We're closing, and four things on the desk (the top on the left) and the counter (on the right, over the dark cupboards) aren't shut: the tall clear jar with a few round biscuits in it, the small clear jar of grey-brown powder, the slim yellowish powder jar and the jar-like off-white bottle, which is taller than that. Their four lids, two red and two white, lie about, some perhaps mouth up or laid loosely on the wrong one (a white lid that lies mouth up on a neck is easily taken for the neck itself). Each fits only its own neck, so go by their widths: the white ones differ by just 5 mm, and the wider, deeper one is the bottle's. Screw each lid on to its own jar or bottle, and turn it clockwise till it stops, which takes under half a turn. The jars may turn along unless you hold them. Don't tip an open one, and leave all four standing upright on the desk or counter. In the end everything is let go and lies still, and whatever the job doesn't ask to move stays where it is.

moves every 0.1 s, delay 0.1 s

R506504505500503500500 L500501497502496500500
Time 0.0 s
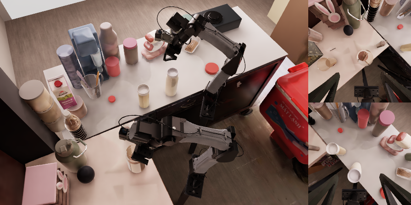C558 R521725469453587513526500597092 L488726340454588511526502596092

R511507509499506500500 L499501494503491499500
R520512515499511500500 L498502489506484499500
R526510520500514502500 L497502485508478500500
R533513523500518503500 L497503482510473500500
R535517525500520504500 L497503480512469500500
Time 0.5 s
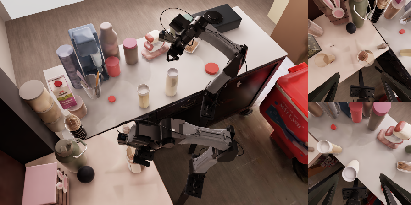C558 R528731474457589516537501593092 L488727337454588509512496599092

R539522525500522504500 L498501477513464501500
R541525524501523503500 L498501475514461502500
R544528523501524503500 L498501473515459503500
R546530522502525503500 L499500472516457503500
R548533521502526503500 L501499471517456504500
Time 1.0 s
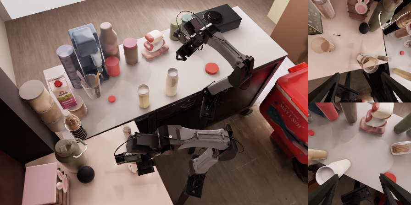C558 R545743485463588530565502576092 L486730328453588502467480593092

R548534519503527503500 L500499471517454505500
R548536517504527503500 L501500471517454506500
R549537515504527502500 L501500471517454507500
R549537512505527502500 L502500471517454508500
R549537511505526501500 L502499471517455508500
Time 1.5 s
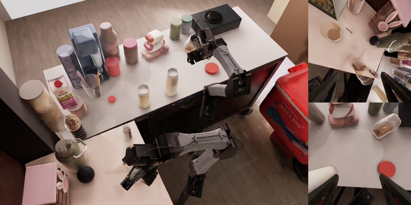C558 R566760493475585546589502545092 L484733317452587493425463555092

R547536507505525501500 L503499472517457509500
R546535506505525500500 L503499473516458509500
R543533503506523500500 L503499475515461509500
R542531501505523499500 L503499476514463509500
R538527499505520499500 L503499478512466509500
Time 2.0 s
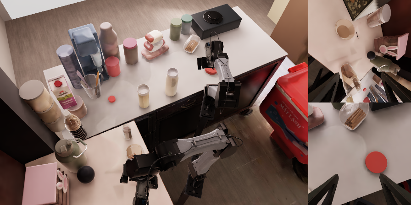C558 R585776495492581559599502511092 L484734306450585485413450503092

R534524498505519499500 L503500480511470508500
R528520497504515499500 L503498483509475507500
R523517497503513500500 L504498485507479506500
R515508499502508500500 L503498490504486504500
R507503500501505500500 L503498493502491503500
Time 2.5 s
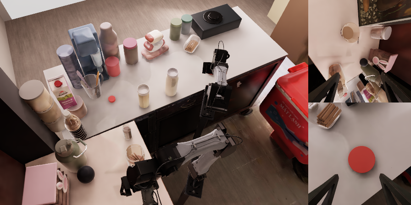C558 R597785494506577563599501489092 L484735300450584480422446469092

R503498502 L502496495500495502500
R503498502 L502496495499496502500
R503498502 L502496496499497501500
R503498502 L502496496498497501500
R502499501 L502496496
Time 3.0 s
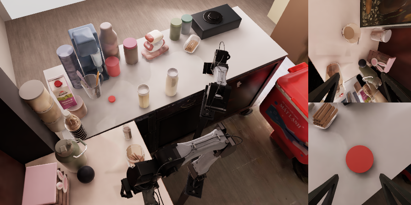C558 R598786495507577563599502487092 L484735299450584479424446464092

L501496497
L501497499
L500497500
L500497500
hold
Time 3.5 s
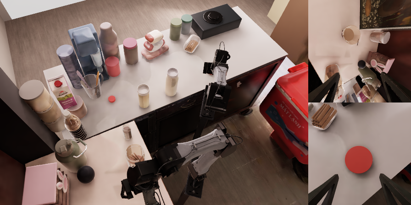C558 R598786495508577564599501486092 L484735299450584477425445463092

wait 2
R499503501
R498507502
R499514503
R499520503
R498524501
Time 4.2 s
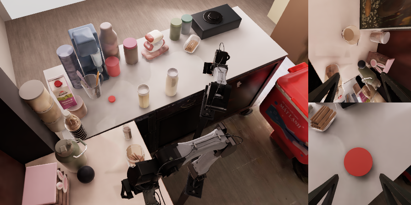C558 R599788496509575566599501485092 L484735298450584477425445463092

R498525501497499500500
R499521509
R500519515
R501514518497499501500
R501511517497500501500
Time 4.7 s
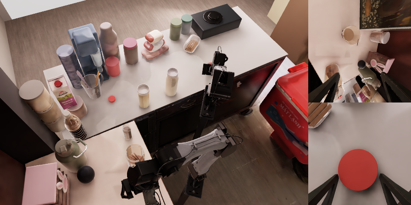C558 R599796501509576565599501485092 L484735298450584477425445463092

R502504516
R502501513
R501501508
R500502503
R499502501
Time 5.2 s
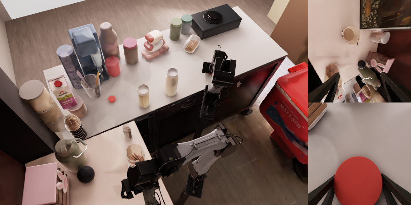C558 R600798506509576565599501485092 L484735298450584477425445463092

R499502501
R499503501
R499502501
hold
R499502499
